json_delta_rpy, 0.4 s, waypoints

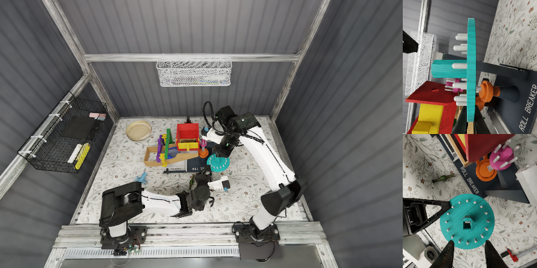R 280 -139 268, 15 24 -96, 86 -52 1, 36. L 249 -88 175, 96 -28 -9, -15 -21 -97, 5. Camera -119 -55 894, 63 0 -78, -1 -100 -1

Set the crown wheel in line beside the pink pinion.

{"right": {"position": {"x": -4.4, "y": -2.7, "z": -4.5}, "rotation": {"roll": -1.0, "pitch": 1.5, "yaw": 0.6}, "grip": 0.40}, "left": {"rotation": {"roll": -0.4, "pitch": -0.5, "yaw": 0.7}, "grip": 0.00}}
